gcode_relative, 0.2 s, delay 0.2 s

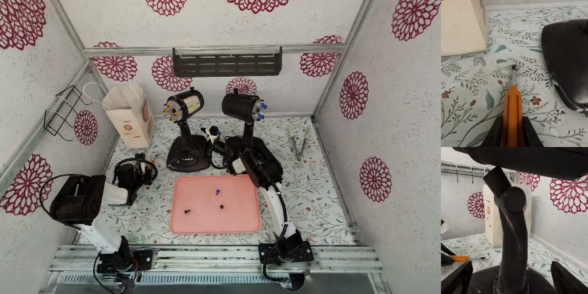R 478 19 157, 50 85 17, 86 -51 1, 84. L 395 274 31, 85 -16 -50, -19 -98 -1, 20. Camera -159 -76 894, 61 0 -79, -5 -100 -3

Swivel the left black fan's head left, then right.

T1 G91 G1 X0.4 Y0.4 Z0.4 A0.0 B0.0 C0.0 S84.4
T2 G91 G1 X0.3 Y0.1 Z0.6 A0.0 B0.1 C0.1 S16.6
